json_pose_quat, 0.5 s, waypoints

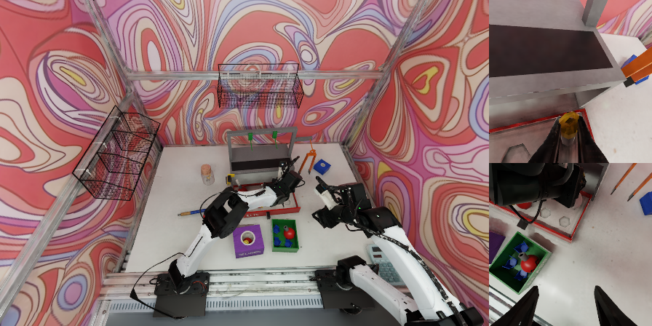R 206 -231 175, 49 27 -83, 49 -87 1, 64. L 427 -134 81, 79 -24 -56, -16 -97 19, 20. Camera -140 69 891, 64 -1 -77, -2 -100 -1
{"right": {"position": [0.206, -0.231, 0.175], "rotation": [0.071, -0.924, -0.244, -0.286], "gripper": 0.064}, "left": {"position": [0.427, -0.134, 0.081], "rotation": [0.123, 0.883, -0.028, 0.453], "gripper": 0.020}}

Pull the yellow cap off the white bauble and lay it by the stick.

{"right": {"rotation": [0.072, -0.924, -0.244, -0.286], "gripper": 0.065}, "left": {"position": [0.417, -0.135, 0.102], "gripper": 0.018}}
